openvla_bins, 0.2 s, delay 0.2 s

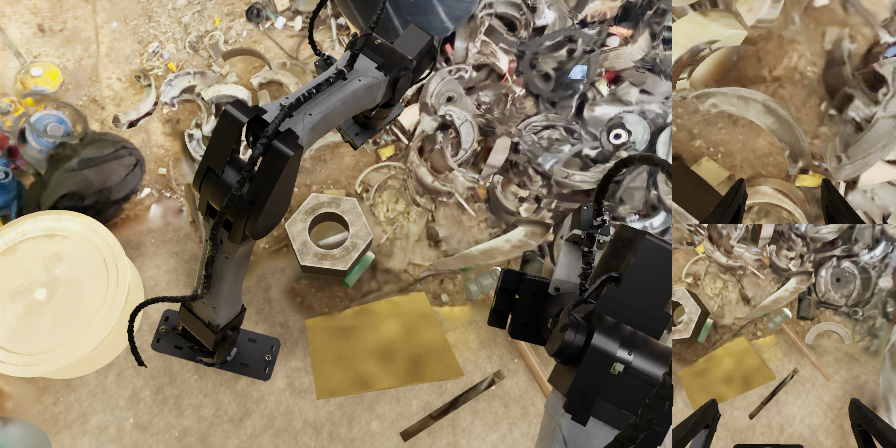R 237 87 643, 11 -8 99, 97 24 -9, 93. L 39 -163 963, -13 11 98, 75 -63 17, 54. Camera 928, 0 -38 -93

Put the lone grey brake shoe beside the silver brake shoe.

128 128 128 128 128 128 255 127 129 127 128 128 130 147
